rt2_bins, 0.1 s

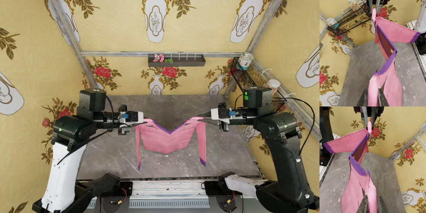R 165 -108 464, 19 93 -32, 88 -1 48, 11. L 159 111 462, 26 -88 -40, -88 -4 -47, 12. Camera -122 50 877, 64 0 -77, -1 -100 0

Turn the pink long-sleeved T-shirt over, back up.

0 128 128 128 128 128 128 255 128 128 128 128 128 128 255
